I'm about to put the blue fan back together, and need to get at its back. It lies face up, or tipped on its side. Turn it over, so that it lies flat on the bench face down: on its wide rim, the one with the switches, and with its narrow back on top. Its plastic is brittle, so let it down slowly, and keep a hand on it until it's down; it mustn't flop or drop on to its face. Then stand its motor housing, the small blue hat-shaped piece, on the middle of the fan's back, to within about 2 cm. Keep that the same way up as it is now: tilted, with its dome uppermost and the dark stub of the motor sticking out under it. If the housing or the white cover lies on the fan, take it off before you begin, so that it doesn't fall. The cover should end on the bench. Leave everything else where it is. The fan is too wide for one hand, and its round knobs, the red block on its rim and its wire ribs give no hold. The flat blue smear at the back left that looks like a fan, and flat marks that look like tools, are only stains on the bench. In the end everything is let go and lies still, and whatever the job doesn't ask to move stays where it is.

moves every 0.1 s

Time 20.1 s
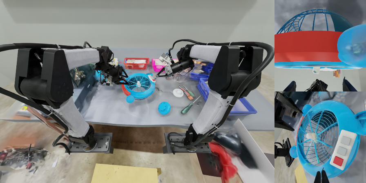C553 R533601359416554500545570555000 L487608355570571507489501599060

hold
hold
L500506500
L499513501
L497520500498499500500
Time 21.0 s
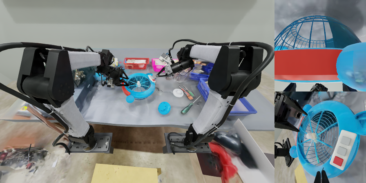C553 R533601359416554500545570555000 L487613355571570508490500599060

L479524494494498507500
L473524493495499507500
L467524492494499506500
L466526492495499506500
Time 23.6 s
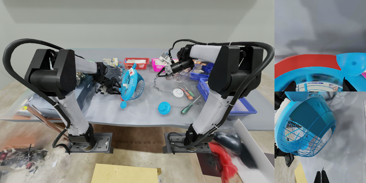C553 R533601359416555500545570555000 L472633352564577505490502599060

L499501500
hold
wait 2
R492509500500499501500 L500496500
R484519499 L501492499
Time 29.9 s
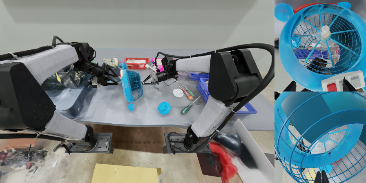C553 R509606347409540490529580553000 L473592342572568515482499598060

L506469509503499498500
L513481509499501496500
L518490508496502495500
L518503507494502495500
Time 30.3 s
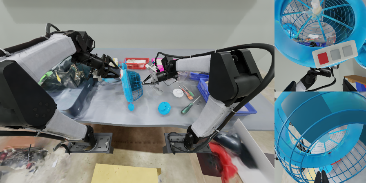C553 R509606347409540490529580553000 L476583345575564517483494598060

L516511506493501496500
L510517505494500498500
L507522503494499500500
L503521500494498501500
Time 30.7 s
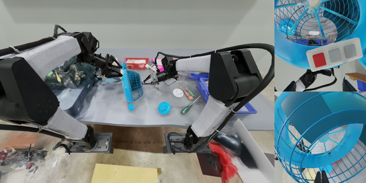C553 R509606347409540490529580553000 L481584347578560514486495599060

L500526497492498503500
L497527496491498504500
L496528497491497505500
L496529497492497506500
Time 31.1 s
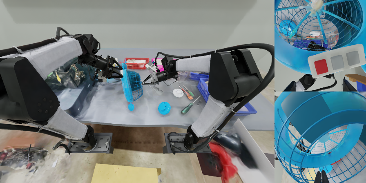C553 R509606347409540490529580553000 L481586347578561513485497599060

L496527497492497506500
L495527497492497507500
L494528498492497507500
L493530497492497507500
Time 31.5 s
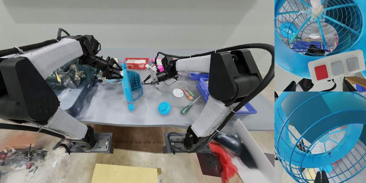C553 R509606347409540490529580553000 L481588347577563513484499599060

L494528497492498507500
L495525497493498506500
L495523498493498505500
L496521497494498505500
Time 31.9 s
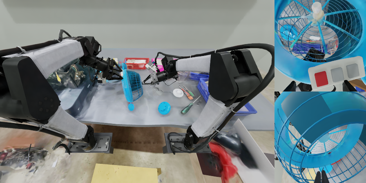C553 R509606347409540490529580553000 L480589347576564512484500599060

L496521497494498505500
L496520497494498505500
L496518497495498504500
L497517497494498504500
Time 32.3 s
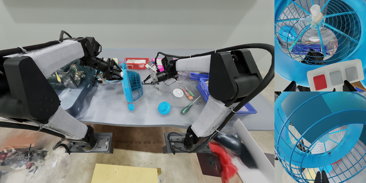C553 R509606347409540490529580553000 L480590348576564513484499599060

L497515496494499503500
L497515496494499503500
R499500506 L497517496494499504500
R498501512 L496519496494498504500
R491497513500499500500 L487520494493499505500
R483493513 L479521491493500507500
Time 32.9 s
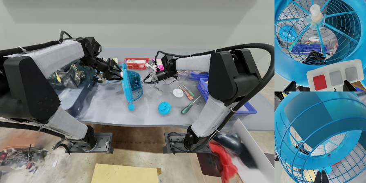C553 R508605349409540491529579554000 L479590347576564513484499599060

R481497508 L473521489493501508500
R480502504497499498500 L471521490494501509500
R494518503495500496500 L476520493495501508500
R507531505495500494500 L482519495496501508500
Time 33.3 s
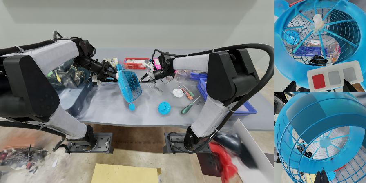C553 R504604348409540490528579554000 L473592345574566511483502599060

R513536506496500494500 L487517496496501507500
R515543505497499493500 L488514497497501506500
R516546504498498493500 L490507498500502503500
R514544502497498494500 L491502498
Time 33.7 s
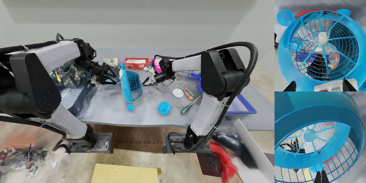C553 R509615349412545488533579551000 L470597344570571507485506599060

R505547500497497494500 L490501499
R497549499496496495500 L490501499501500501500
R494546497495496495500 L491501499
R486541496495496496500 L491501500
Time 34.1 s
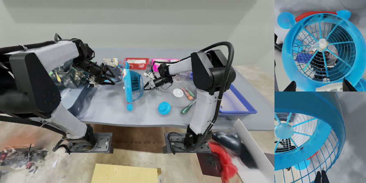C553 R510627350414549485536579549000 L468597343569572507485506599060

R480533496496496496500 L492501500501501501500
R477528495495497497500 L492501500
R479524496495498497500 L493500500
R485519498495499498500 L493498501
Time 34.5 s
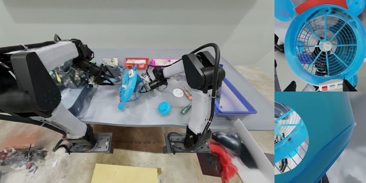C553 R504633349416551482536579550000 L467598343569572506485506599060

R488518498494499498500 L494498501
R488516499495499498500 L495498501
R487515500496499498500 L495498501
R486514500497499498500 L495498501
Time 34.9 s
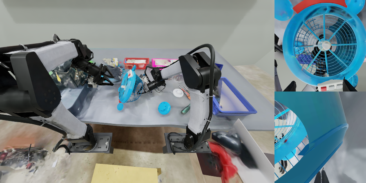C553 R501636348416551480537579548000 L466598343569572506485506599060

R487515500497499498500 L495498501
R488515501497499498500 L497499501
R489515501497499498500 L498499501
R491513501497499498500
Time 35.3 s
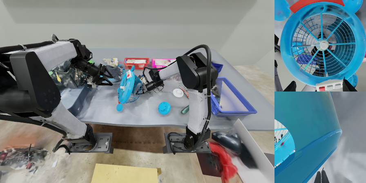C553 R499637348417551479537580547000 L465598343569572506486505599060

R493511501
R494510501
R495509501
R495509501
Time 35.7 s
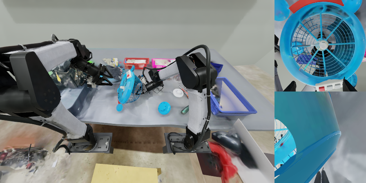C553 R499637348417551479538580547000 L465598343569572506486505599060

R495509501
R497508501
R498505501
R499502501
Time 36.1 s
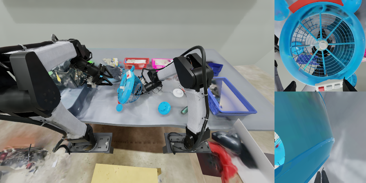C553 R498640348417552478538580546000 L465598343569572507486505599060

hold
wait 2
R512496502502503498500 L501505502
R524493502503505496500 L502511503501501501500
R534484501506507497500 L505525504501503502500
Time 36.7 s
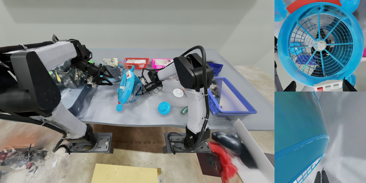C553 R500640348418554479540579546000 L465599344569572508486503599060

R541473500510508498500 L507539503500505502500
R537470500511507500500 L507542499497505502500
R524469498512505502500 L510543497497506503500
R513471494511503504500 L510543498500506503500
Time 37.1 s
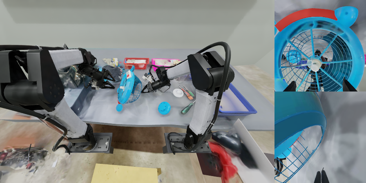C553 R509633349417555491544575550000 L466611347568573506489502599060

R508470493510503505500 L511546498500507503500
R501469493508502505500 L514544495498506503500
R496469492506502505500 L518538494498505502500
R501472492502501506500 L523525491498502500500
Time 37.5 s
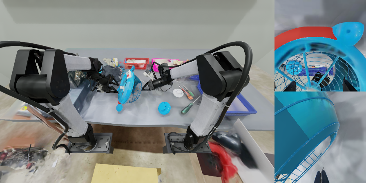C553 R509625350415552499542570557000 L470623348567574504495499600060

R509475491498499506500 L526515489497499498500
R512473491497497507500 L525509487496495497500
R511466497500496508500 L524504485496493495500
R506465505506496508500 L518499486496494496500
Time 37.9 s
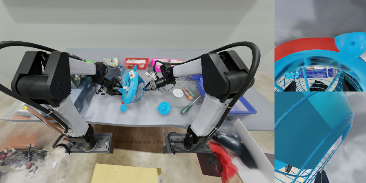C553 R512621347414550493541576550000 L476627347567574507492498600060

R499464504507496509500 L516497487496495495500
R495465500506495509500 L516499487497497495500
R494464497504496509500 L517500486498498495500
R493464496504496510500 L517501486497499495500
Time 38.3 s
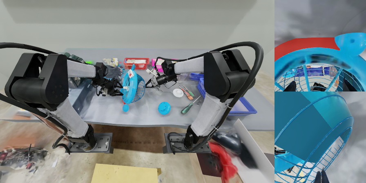C553 R513618349413549493539576552000 L477627347568572511486498599060

R493467495504496509500 L516501486497500495500
R492466494504496509500 L516503485497501495500
R490466493504496509500 L517503485497502495500
R489467492504497509500 L517502485497502495500
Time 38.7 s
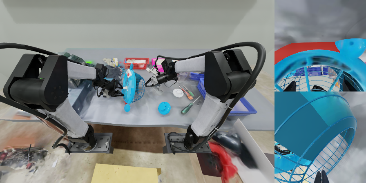C553 R512614349412547492537577551000 L478628346569571512484499599060

R488468491503497509500 L517501486498502495500
R490472490502497508500 L515500486498502495500
R492476492502498507500 L514499487498503496500
R494480494503498505500 L513497489498503496500
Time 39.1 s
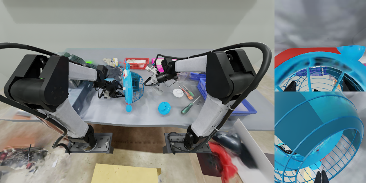C553 R511611348411544491534579551000 L479629345570571512484500599060

R495482494503498505500 L512496490499503496500
R496482494503498504500 L512496490499503496500
R496483494503498504500 L512496490499502496500
R497486495503499504500 L510496492499502496500
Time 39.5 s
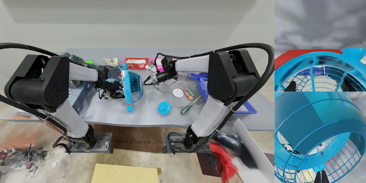C553 R509608347410542491531578554000 L481630343571570509486501599060

R499492497 L506495496500501497500
R501499498 L502495500
R502504497 L500496501
R502505498 L500498501
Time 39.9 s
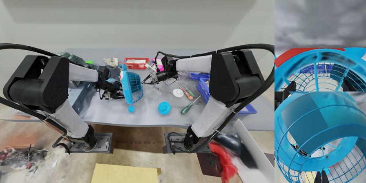C553 R509606347409540491529578555000 L482629342572568509486502599060

R502505498 L499499502
R502504499
R502503500
R502502501
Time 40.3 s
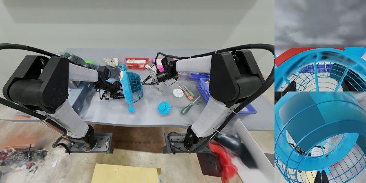C553 R509606346409540491529579554000 L482629342573568509486502599060

R501501501
R501501501
R501501501
hold
R501501501
hold
L492490500500499502500
L484481498501498503500
L476464498503497504500
L468452501505495505500
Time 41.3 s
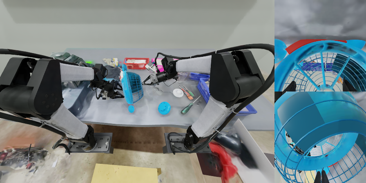C553 R509607346409541491530579554000 L478621339572569508484505599060

L471444503506496505500
L476442503507496504500
L485443504507497502500
L491444504506498501500
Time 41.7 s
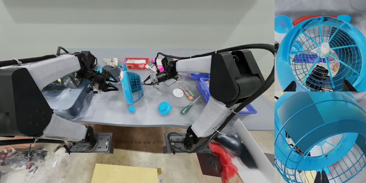C553 R509607346409541491530579554000 L472600338571569515480500598060

L499452507504499499500
L505460509503500497500
L511474510500502495500
L516483510498503494500
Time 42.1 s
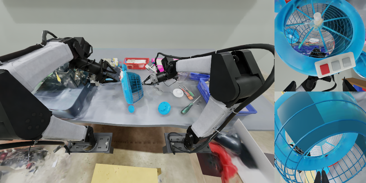C553 R509607346409541491530579554000 L474586341574565519480494598060

L520493510495504494500
L521499510493504495500
L514502508493502497500
L509508506495500499500
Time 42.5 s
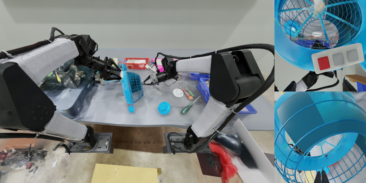C553 R509607346409541491530579554000 L480585343578561513485498599060

L505513505496499500500
L504514503496499500500
L502519499493499501500
L501521498493499502500
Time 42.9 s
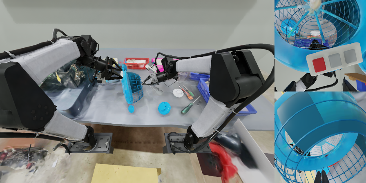C553 R509607346409541491530579554000 L481585344579560515484496599060

L501522498493499502500
L501521499493499503500
L500521498493499504500
L498522499493499505500
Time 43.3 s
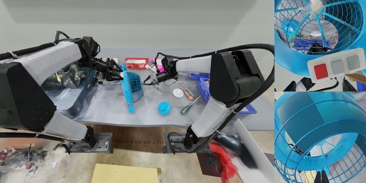C553 R509607346409541491530579554000 L482587344579560514485498599060

L497524499492499505500
L497523500493499505500
L497522499493499505500
L497520499494499505500
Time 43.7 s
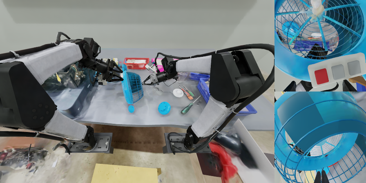C553 R509607346409541491530579554000 L481588344578561513484499599060

L497518499494499505500
L497518499494499504500
L497518499494499504500
L498515499495499504500
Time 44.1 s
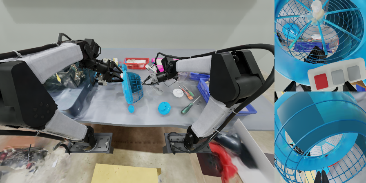C553 R509607346409541491530579554000 L481590344578562512484500599060

L498512499496499503500
L498512499496499503500
L499511499496499502500
R499499500500499500500 L498511499496499503500
R498499499500498500500 L496511498496499503500
R491495499 L489511497497499504500
R485492499 L483510496498499505500
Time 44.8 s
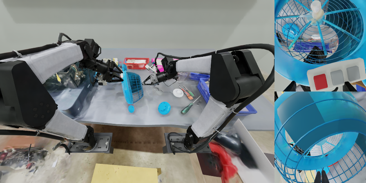C553 R509607346409541491530579554000 L481590344578562513484500599060

R480489498499498500500 L477511495499500506500
R477487497 L475512494499500506500
R475487497 L474512494500500507500
R476488498 L475512494500501507500
